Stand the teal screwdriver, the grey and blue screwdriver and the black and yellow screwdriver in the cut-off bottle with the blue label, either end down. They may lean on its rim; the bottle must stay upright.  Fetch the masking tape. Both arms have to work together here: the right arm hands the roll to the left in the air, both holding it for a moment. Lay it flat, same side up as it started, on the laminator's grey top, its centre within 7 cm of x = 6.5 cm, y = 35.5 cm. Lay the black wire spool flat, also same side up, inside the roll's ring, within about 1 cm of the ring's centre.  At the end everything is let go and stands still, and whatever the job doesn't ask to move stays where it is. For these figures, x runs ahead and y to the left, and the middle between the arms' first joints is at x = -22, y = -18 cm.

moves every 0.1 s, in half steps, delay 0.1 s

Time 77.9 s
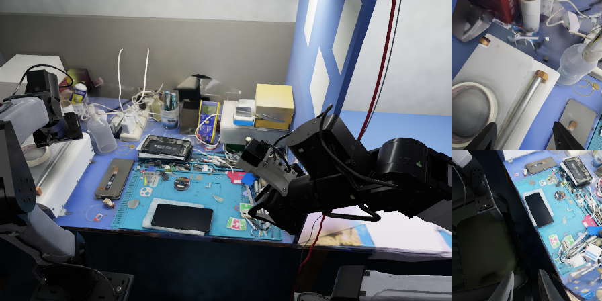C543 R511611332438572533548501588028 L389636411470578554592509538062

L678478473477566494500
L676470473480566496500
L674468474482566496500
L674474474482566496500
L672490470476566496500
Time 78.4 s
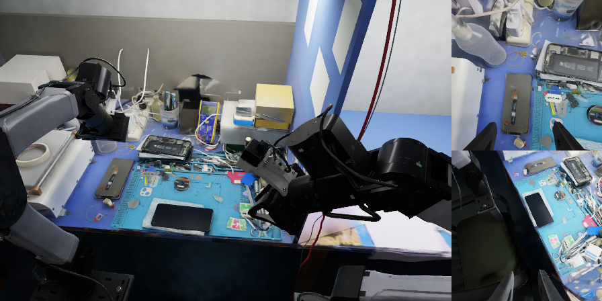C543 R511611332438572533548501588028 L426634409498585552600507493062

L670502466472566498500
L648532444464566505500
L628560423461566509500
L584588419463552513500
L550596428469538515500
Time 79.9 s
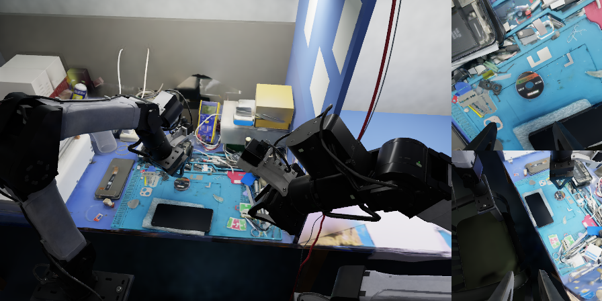C543 R511611332438572533548501588028 L461656396514597521582500442062

L501500492
L498500494
L498500494
L498500496
L498500496
L498500496
L498500496
L498500496
hold
L509526509
L520552520
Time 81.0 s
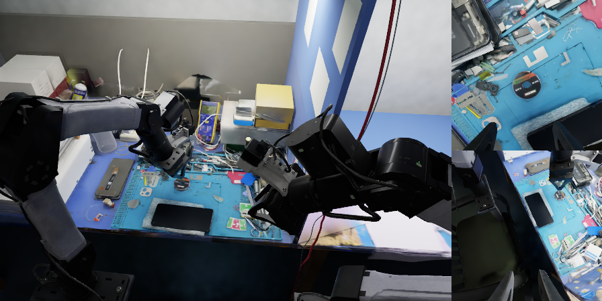C543 R511611332438572533548501588028 L462656395515597520580500441062

L524572526
L529580534
L523560534506496498500
L521544532510496495500
L514532529510496495500
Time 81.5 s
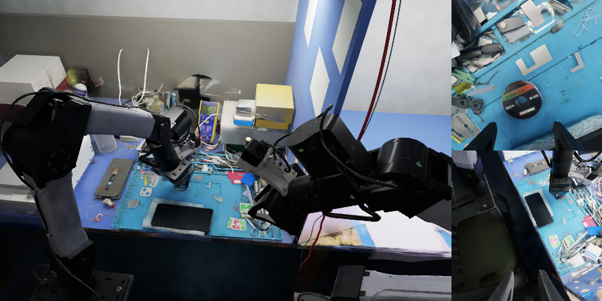C543 R511611332438572533548501588028 L464669396513598516579500439062

L512530523508496495500
L510526521506496498500
L508522519506494498500
L507516517506494498500
L505512516506496498500
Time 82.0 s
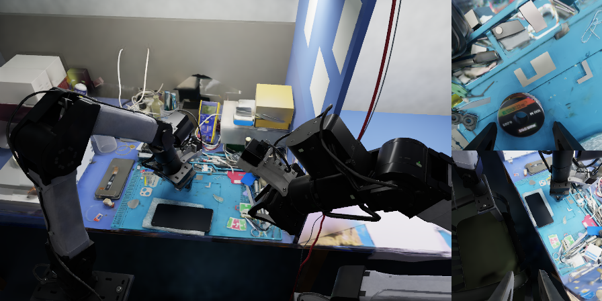C543 R511611332438572533548501588028 L465673398514598517579500439062

L505510516504494498500
L505508514504494498500
L505508514504494498500
L505508514504494498500
L503508512
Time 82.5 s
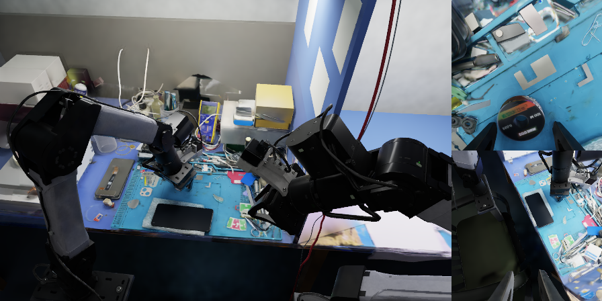C543 R511611332438572533548501588028 L466673398514597519579500439062

L501506508
L498502504
hold
hold
L498500500500500502495
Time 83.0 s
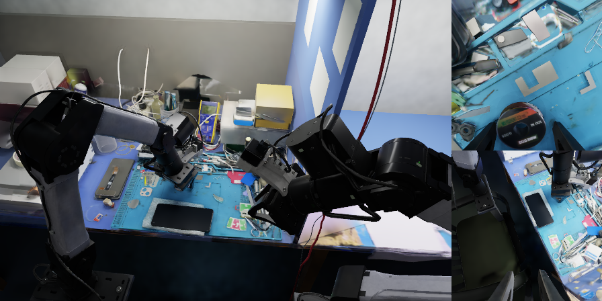C543 R511611332438572533548501588028 L466674399515597520581499441062

L498500500500500502495
L498500500500500502492
L498500500500500502492
L498500500500500502492
L498500500500500502492
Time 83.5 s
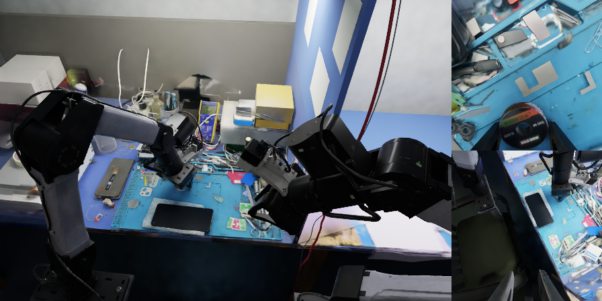C543 R511611332438572533548501588028 L466674399515597520581499441049

L498500500500500502492
L498500500500500502492
L498500500500500502495
L498500500500500502495
L498500500500500502506
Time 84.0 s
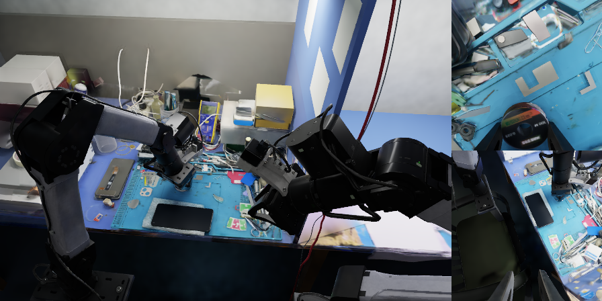C543 R511611332438572533548501588028 L466674399515597520581499441048

hold
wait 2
L498476500
L498452500
L497406506502498498500
L495364510506496496500
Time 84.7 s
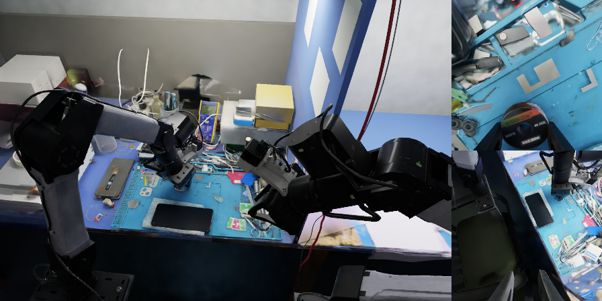C543 R511611332438572533548501588028 L466673399513597518581501441048

L486328519509490491500
L472312520513484489500
L445320517509476491500
L422336508505470494500
L385380495500460498500
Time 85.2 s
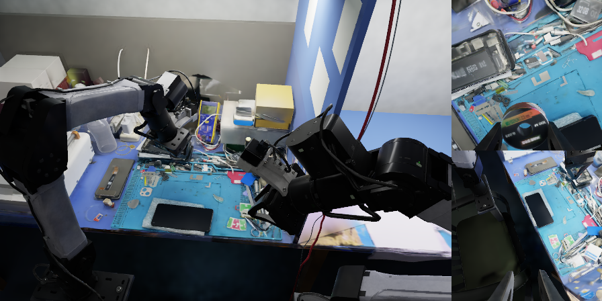C543 R510611332438572533548501588028 L464644406515595527585501447048

L356416486496452498500
L336450477492446501500
L334468478492446501500
L340476479496448500500
L342482477496448500500
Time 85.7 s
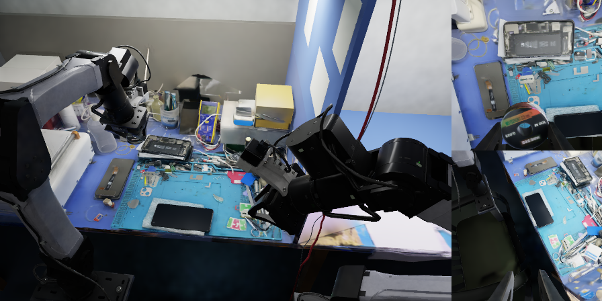C543 R510611332438572533548501588028 L431633408504596527598501482048

L343486475496448502500
L343488475494450502500
L346488479494450502500
L346488485496450502500
L347490493496452504500
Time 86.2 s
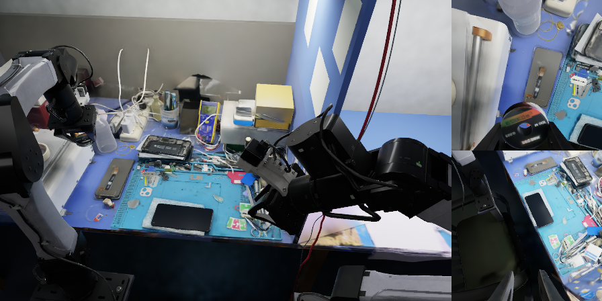C543 R510611332438571533548501588028 L401633405493597521598503517048

L347492493494452504500
L361490493494456502500
L377490492496460502500
L407490490498468502500
L431488490498474502500
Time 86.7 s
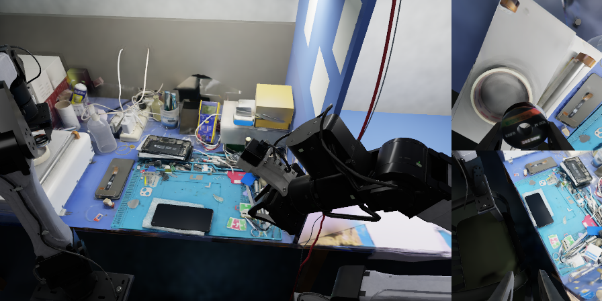C543 R510611332438571533548501588028 L371635405485598514588507547048

L461486491500484500500
L481486494500492500500
L493488493
L496488494
L494488497
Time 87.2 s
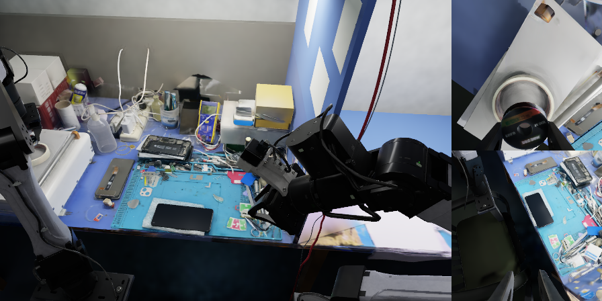C543 R510611332438571533548501588028 L365635404483598511584509553048

L494488497
L494490497
L496494496
L500496498
hold
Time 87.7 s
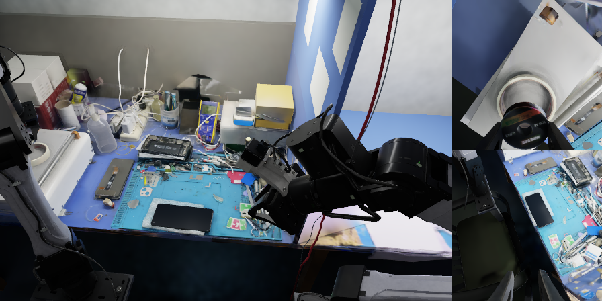C543 R510611332438571533548501588028 L364633403483598511584509554048

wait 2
L500522502
L500546502
L500560498
L498560500
L493540509508500503500
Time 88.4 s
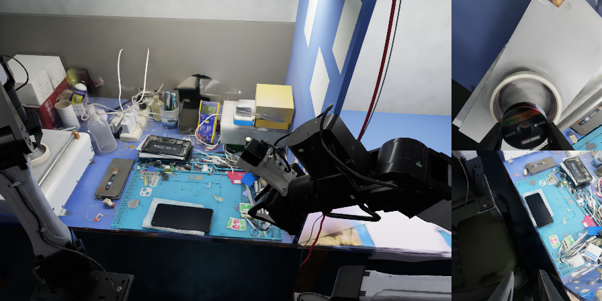C543 R510611332438571533548501588028 L365640401485599507584509554048

L493528513510500505500
L493518513510500503500
L495512510510500503500
L497506508508500503500
L500506506506502501500
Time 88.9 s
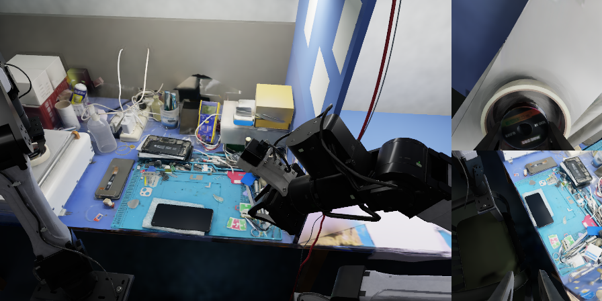C543 R510611332438571533548501588028 L364645402484598508583509554048

L500502504506502501500
L500502504506502501500
L502502504506502501500
L502502504506502501500
L502498504506502501500
L502494504506502501500
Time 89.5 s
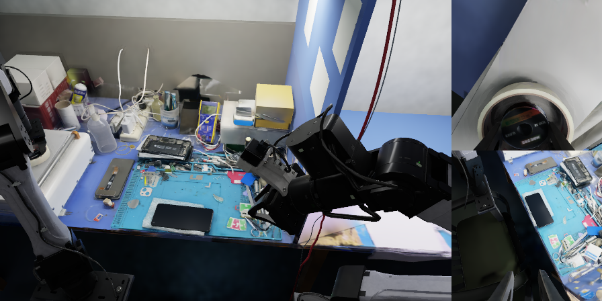C543 R510611332438571533548501588028 L364646402484598509583509554048

L502494502
L502494502
L502494502
L502494502
L502496500
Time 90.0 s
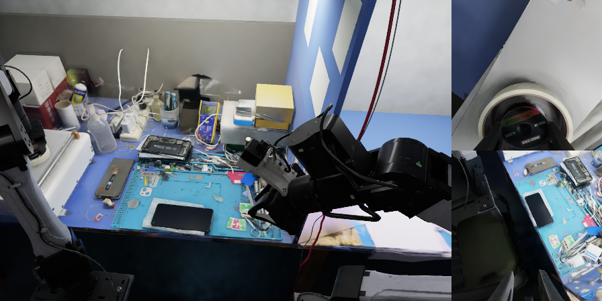C543 R510611332438571533548501588028 L364646402483598510583509555048

hold
hold
hold
hold
L500502500498500500514
L500502500498500500507
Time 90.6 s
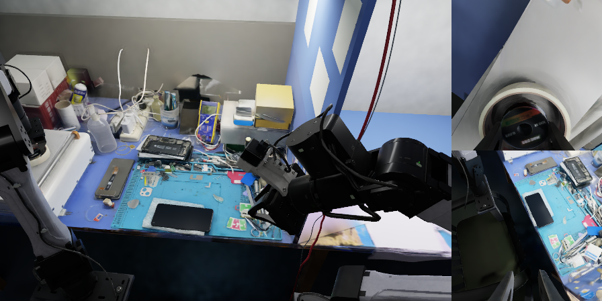C543 R510611332438571533548501588028 L364645403483598511583508555050

hold
hold
hold
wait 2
L502478500
L502454502
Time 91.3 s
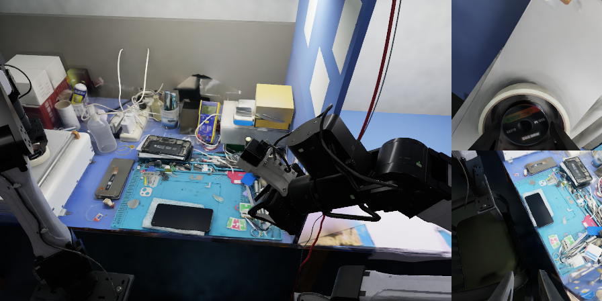C543 R510611332438571533548501588028 L364645403483598511583508555055

L511434489510500505500
L522432470517500511500
L532442449519502512500
L532446449523502514500
L521462468521502514500
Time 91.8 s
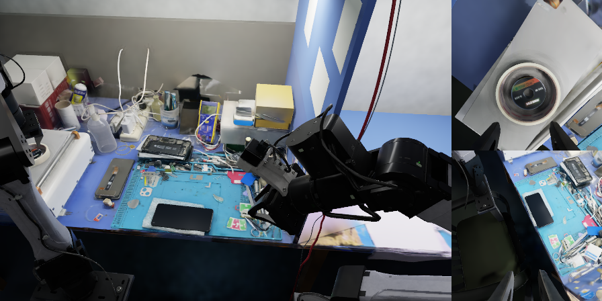C543 R510611332438571533548501588028 L368633396478595520583508555055

L511476483519502512500
L502490500513502509500
L497496508509502507500
L493496513506502505500
L495498512504502506500
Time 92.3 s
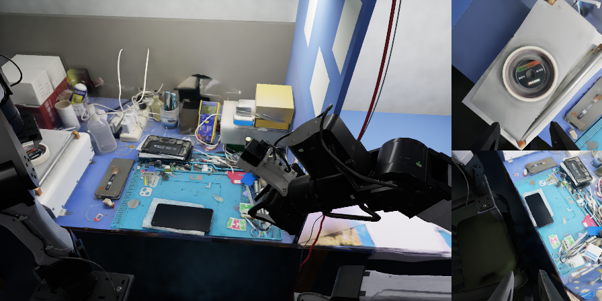C543 R510611332438571533548501588028 L370630392474593526583507556055

L495498510504502504500
L495498510504502504500
L497498508
L499500506
hold
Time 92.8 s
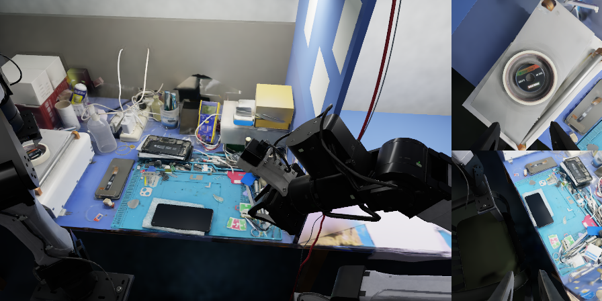C543 R510611332438571533548501588028 L369630393473592527583508556055

hold
hold
hold
hold
hold
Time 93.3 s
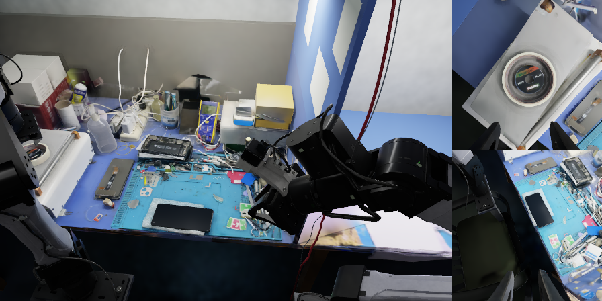C543 R510611332438571533548501588028 L369630394473592528583508555055

hold
hold
hold
hold
hold
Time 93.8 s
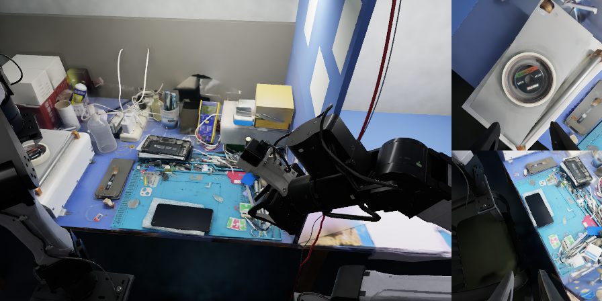C543 R510611332438571533548501588028 L369630394473592528583508555055

hold
hold
hold
hold
hold
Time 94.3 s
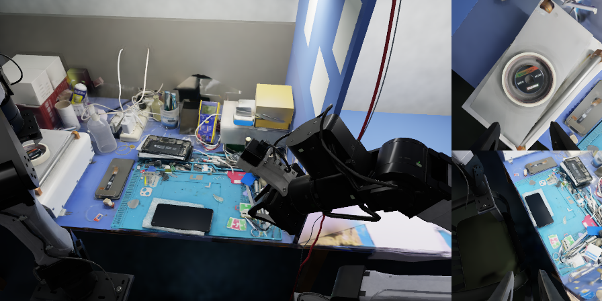C543 R510611332438571533548501588028 L369630394473592528583508555055

done
